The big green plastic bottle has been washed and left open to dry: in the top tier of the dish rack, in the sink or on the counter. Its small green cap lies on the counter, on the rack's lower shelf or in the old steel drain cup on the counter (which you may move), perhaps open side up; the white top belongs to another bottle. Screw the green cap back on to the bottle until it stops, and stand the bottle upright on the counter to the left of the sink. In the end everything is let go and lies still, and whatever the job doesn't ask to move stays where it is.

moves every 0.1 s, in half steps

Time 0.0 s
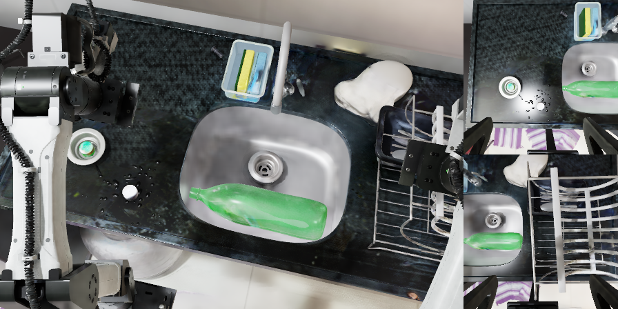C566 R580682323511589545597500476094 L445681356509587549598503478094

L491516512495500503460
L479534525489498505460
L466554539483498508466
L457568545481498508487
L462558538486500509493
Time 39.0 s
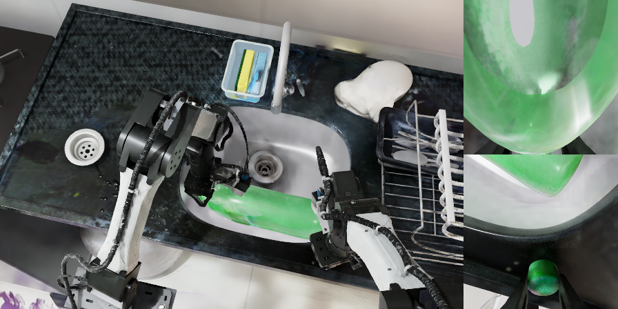C566 R550754305502600499596498529031 L481789349503594466476468408045

R497434507 L504424499
R497420507 L504400493
R497414503 L505386486
R496412501 L503374477494496501490
R496414499494500499490 L503366470494494501490
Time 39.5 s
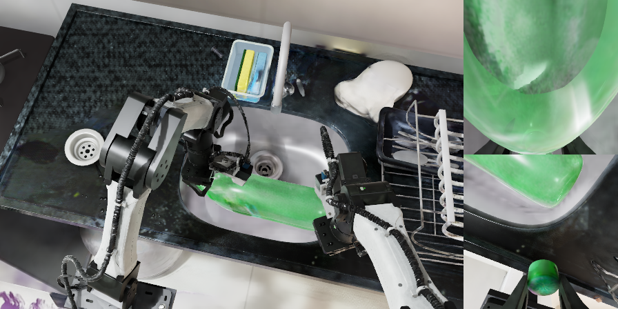C566 R549739309502600503596497529031 L481771349504595469476471408045

R494422499492500500490 L501376461492490502490
R493428497492500500490 L500388455492488502490
R497452495492500500490 L499428461490488502490
R498476490492500500490 L503460469490490500490
R499494486490500500490 L505482476490492500490
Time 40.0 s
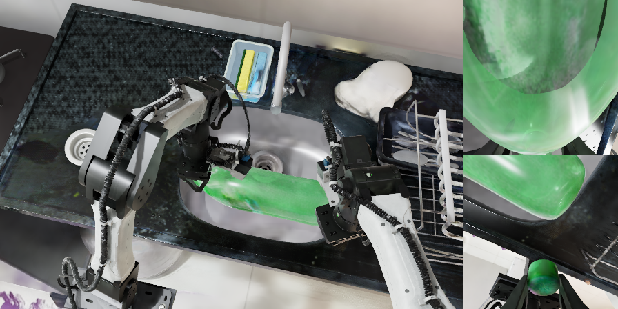C566 R548729310502600502596498529031 L480756346504595469479471407045

R498498492492500500490 L506490482492494500490
R497498497 L508490484491494498490
L509490486493496497490
R498498500 L510492489493496497490
R499498502 L511492493495496497490
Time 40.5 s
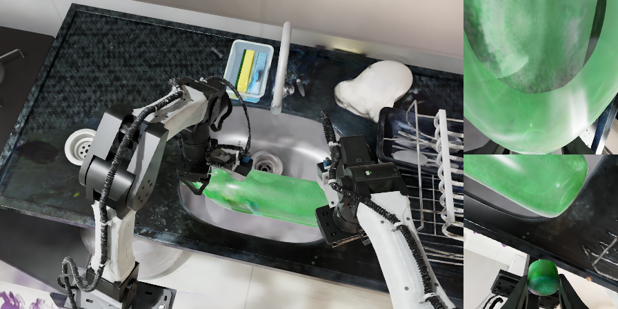C566 R548729310502600499596498529031 L480755344503594466481468407045

L510494498
L507496503
L505498505
L503498503
hold
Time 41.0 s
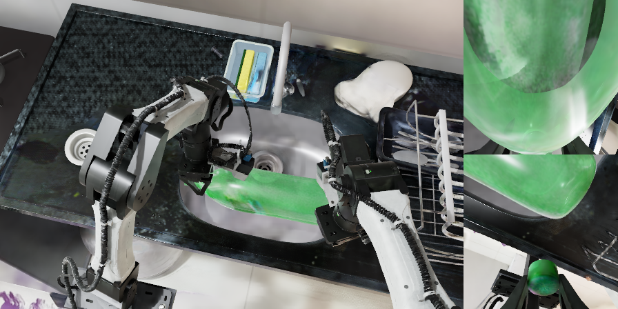C566 R548729310502600499596498529031 L481754344505594466482467407045

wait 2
R499494513507488496490 L489480488500494500490
R497490523513478493490 L480460476498488500490
R498486533518468488490 L468452468494474501490
R499482541521462485490 L460456460489462505490
R504478551526460481490 L454472460481452507490
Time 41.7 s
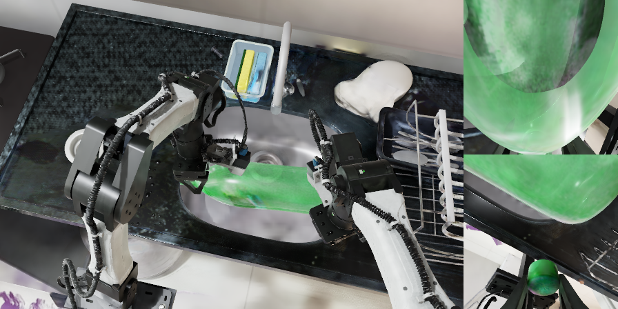C566 R546727311504600502591495541031 L479746341510594467492468406045

R503476557528458481490 L456480461478446509490
R504474561532458480490 L462480462477446507490
R501470564532458480490 L467478463479446507490
R499466566534458480490 L471476464481444505490
R497462566536458479490 L475476465481444505490
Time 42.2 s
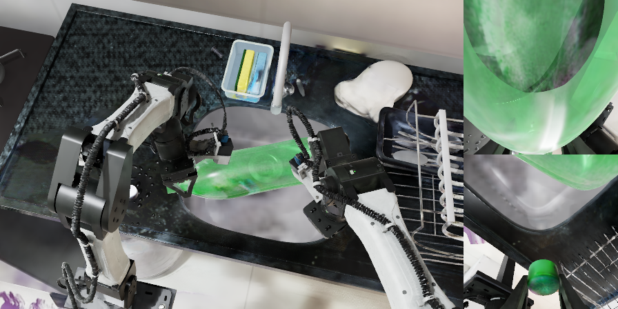C566 R545724318510598514578483560031 L473741337518591463523459412045

R497460566536458479490 L482474465481444505490
R495456567536458477490 L485472464481444505490
R493450567538458479490 L490470465482444504490
R489446568540460478490 L492470465482444502490
R489444566540460478490 L498466466482442502490
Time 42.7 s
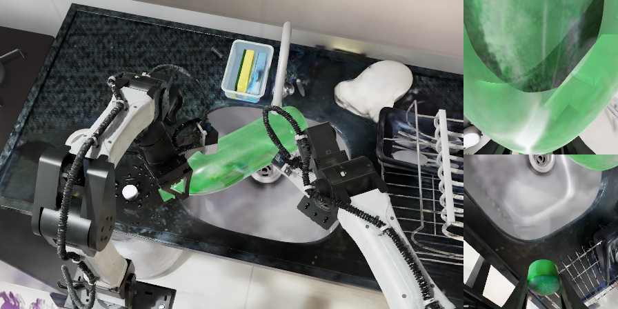C566 R542719324514595528558469575031 L471734333529589465550454427045

R487438567540460478490 L502466467482442500490
R485432567543462480490 L509460467484442500490
R483428566543462480490 L513458466483442498490
R480426564543462480490 L517454469485440495490
R478424565543462480490 L522454470484440493490
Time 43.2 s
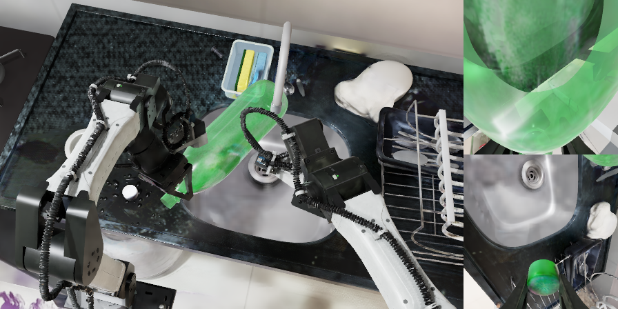C566 R537713331514589543535455582031 L474723328541587472571450450045

R476420563544462479490 L528454479483440490490
R473418562544464479490 L534456486485442487490
R471414560545464481490 L537458502484444483490
R469410561545464481490 L542458513485446481490
R467408559545464481490 L547458532486448477490
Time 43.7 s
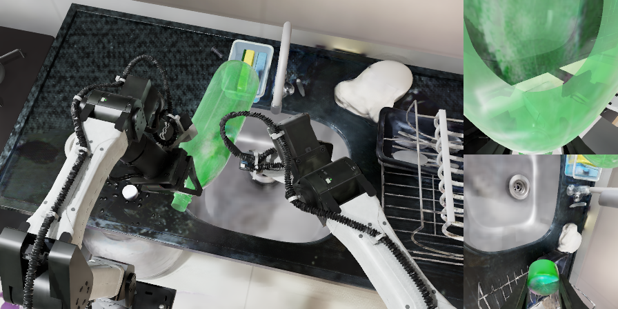C566 R531705338511581557510442581031 L479713325555581481579442482045

R464408556545466481490 L551454550490450474490
R459410555545466481490 L554448572493450471490
R459410553545466481490 L557444587497452468490
R455412552545468481490 L556444598496456466490
R453412552545468481490 L554448607494458464490
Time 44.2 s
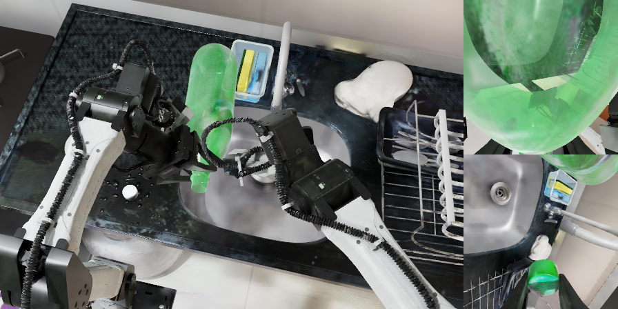C566 R523695343504572570484432571031 L487704332570571491571431513045

R465426545538478487490 L542462591498470472490
R465430543536480487490 L537466596498472472490
R461432544536480485490 L536462602499472469490
R461438542534482488490 L531466597502476473490
R456436541534482488490 L527466607501476471490
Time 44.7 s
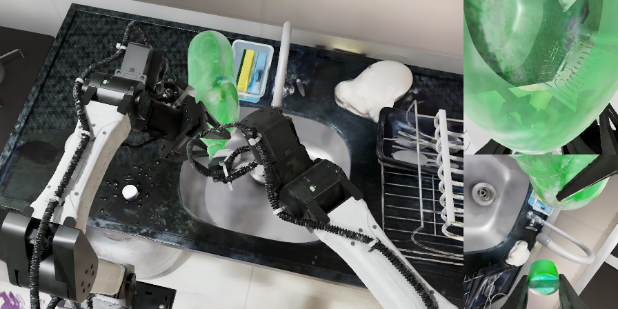C566 R515690346498565576467428560031 L493699344580560496558425531045

R454436540536482487490 L525464615499476469490
R456436539535482490490 L523466614501478471490
R452436540537482489490 L519470615501478471490
R452436540535482492490 L515470607501480471490
R451436538535484492490 L512470604504482472490
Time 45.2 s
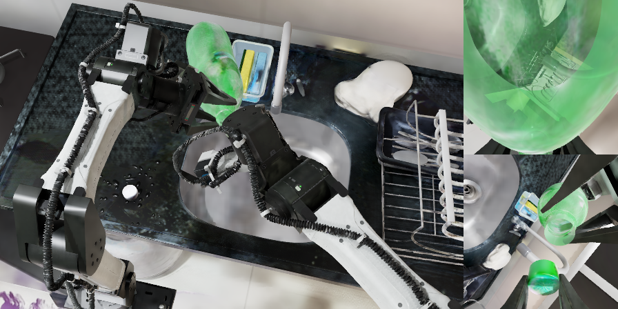C566 R507686348491559580452427548031 L497695358588548502542422547045

R456442541534486494490 L508476597505486476490
R465446543532490497490 L506478585508490480490
R471450544531494499490 L503482575510492481490
R475452541529496499490 L501484567512492483490
R479450534526498504490 L499486556513494487490
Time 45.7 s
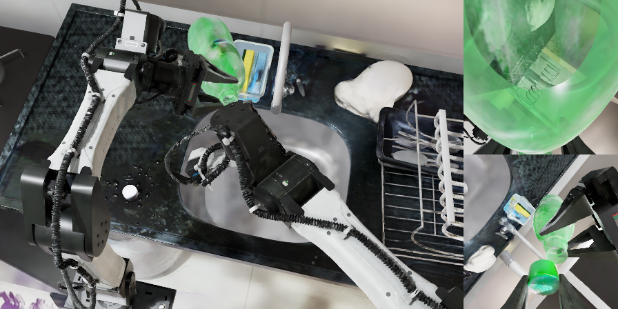C566 R501685352488555583444428540031 L498693366591540505532422554045

R485452534524500505490 L498488554514496489490
R488456536524502507490 L498492554514496491490
R490460537522502507490 L497494558514496491490
R491466539520502508490 L497494556514494491490
R493466539520502508490 L496492554516496490490
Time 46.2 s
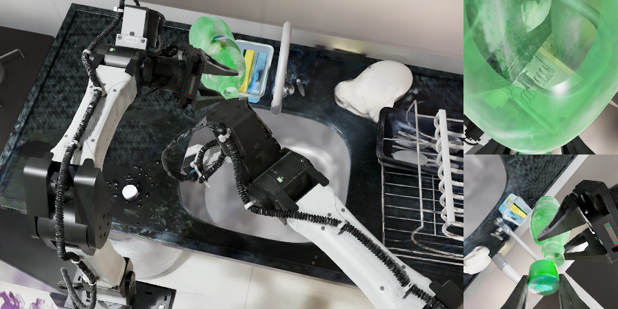C566 R499685354487554583442428538031 L499693370593538505528423557045

R493464532520502508490 L495492548517496492490
R495460530521502510490 L496492544519498493490
R496458528521502510490 L495494540519498495490
R498460525518502508490 L495494540519498495490
R498462525518504508490 L495494538519498495490
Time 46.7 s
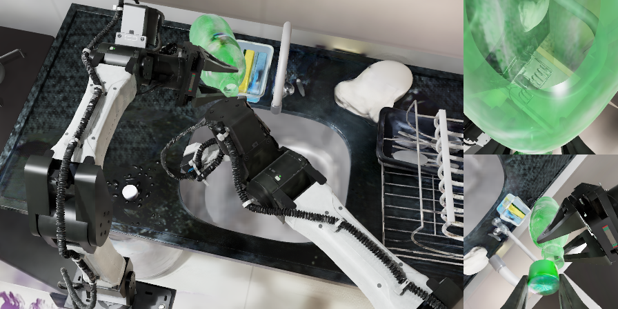C566 R499685355487553584442427537031 L499693371593536506527423557045

R498462525518504508490 L495496538519498495490
R497464523516504508490 L496496534518498496490
R498468519514504507490 L500494525516498496490
R497474515512502506490 L502490516514500497490
R498480511509502504490 L502492510510500498490
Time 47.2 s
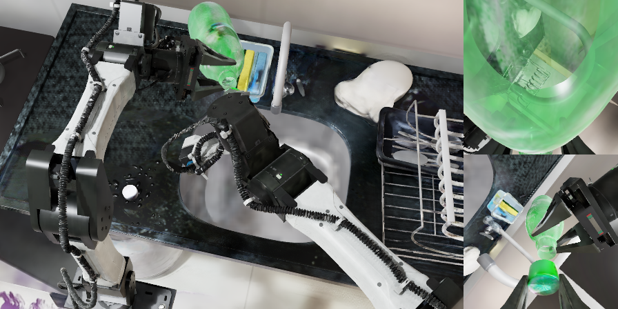C566 R498682357486548587444424533031 L498692375594534509525419553045

R499488506505502503490 L501496504
R500494502
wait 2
R501504498
R501504498
R501504498
R501504498
R501504498
R500504498
R502504500
hold
R500504498
R500504498
R500504498
R499506504
R498508509
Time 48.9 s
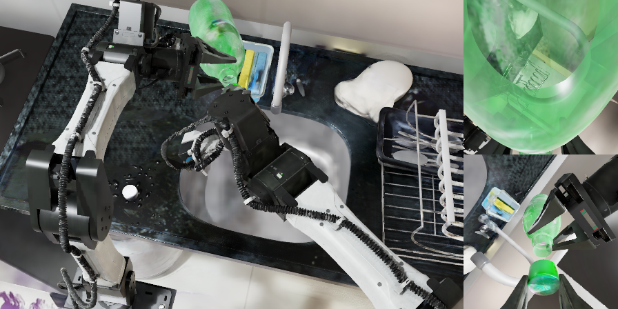C566 R499680358486546588445423532031 L498692376594533510524417551044

R498508511
R497508513
R495506515
R493502514
R490502517
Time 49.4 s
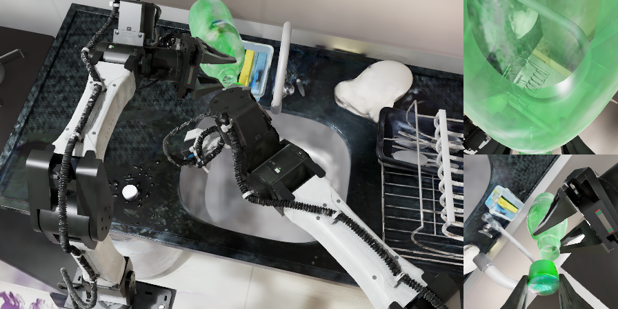C566 R500683360489548587445424534031 L498692376594533509524418551044

R486500518505496503490
R485496516505494505490
R486496518505494505490
R486498520505494503490
R486502518502494501490
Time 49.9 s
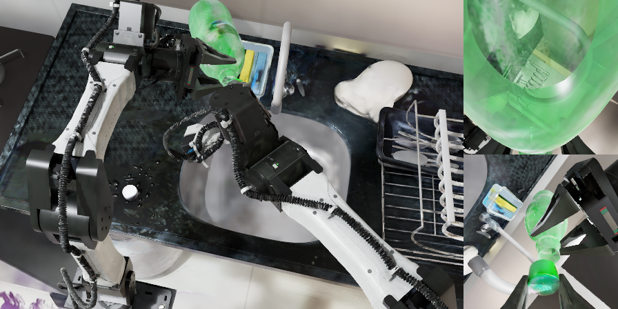C566 R500684363490547588446423534031 L498692376594534509524418552044

R484504518502492501490
R484500518503492503490
R483494516505492503490
R481494517505492503490
R482498519504492501490
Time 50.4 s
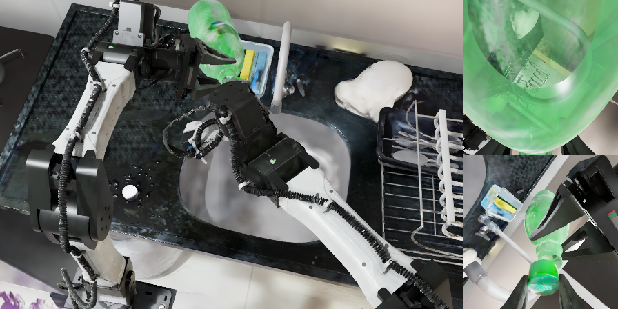C566 R499685365489547588446423534031 L498692376594534510524418552044

R484502518502492501490
R487504522502494500490
R491508525
R495508522
R499508521
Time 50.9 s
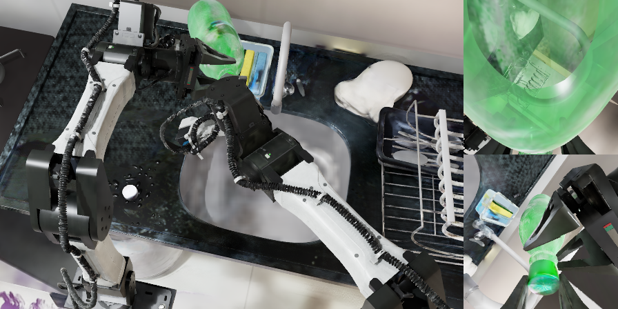C566 R497686367486546588447422533031 L498693376594534510524418552044

R498506519
R498506519
R499508523
R500510525 L503496497
R500510525 L503496497
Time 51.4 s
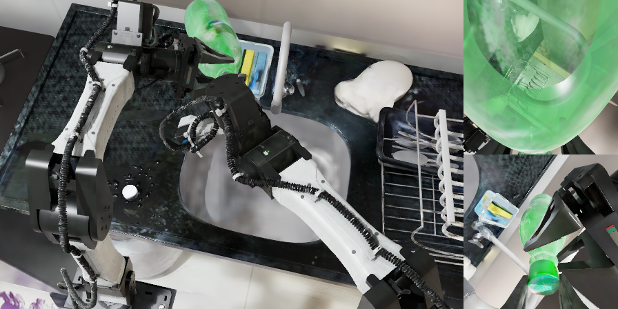C566 R496687368486546587447422533031 L497693377593535511525418552044

R500500500500500500490 L503496495
R500500500 L504494493
L504494493
L504494493
R499504506499500504490 L504496493
R498506511498500511490 L504496493
R499508513499500513490 L505496495
R498508517497506521490 L505496495
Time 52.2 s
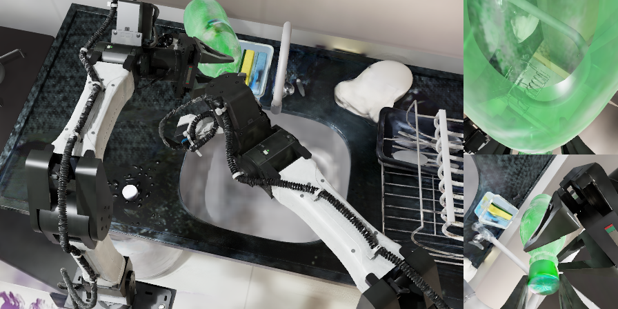C566 R496687369485546587449421533031 L497693377593535512525418552044

R498510519495512530490 L503496495
R499510521493518541490 L504496493
R497512523493522549490 L504496493
R497512521491528558490 L504496493
R497512521488532564490 L504496493
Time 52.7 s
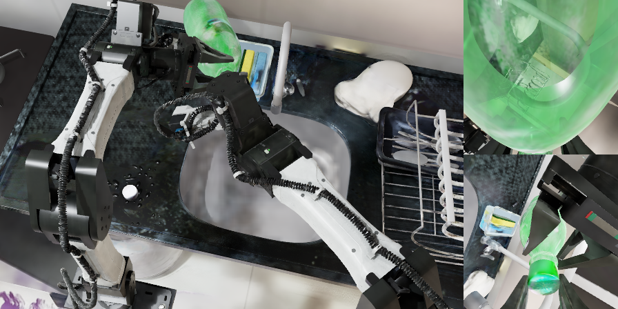C566 R496687369485547587472413541031 L497693377593535512524418551044

R497512521488534571490 L504496493
R497512521488536573490 L504496493
R497512521489536575490 L504496493
R499510521487538575490 L504496493
R496512519487538575490 L504496493
